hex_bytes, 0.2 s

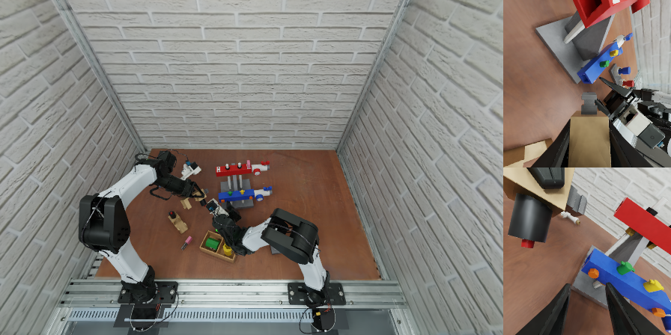R -124 810 453, -28 33 90, 80 -44 41, 47. L -222 740 471, 70 71 1, 65 -64 -40, 37. Camera 889, 0 77 64, 100 0 0

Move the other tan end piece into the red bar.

8C386177A817884AAA7748558D978572681749CFFF
